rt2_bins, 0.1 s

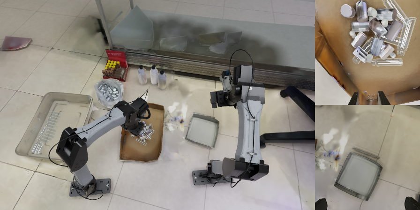R 270 -350 313, 45 0 -89, 2 -100 0, 92. L 245 72 119, 8 1 -100, -55 -83 -5, 23. Camera -143 -40 989, 52 -2 -85, -8 -100 -2

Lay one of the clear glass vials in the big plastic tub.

0 128 128 128 128 128 128 0 127 124 124 129 130 126 194
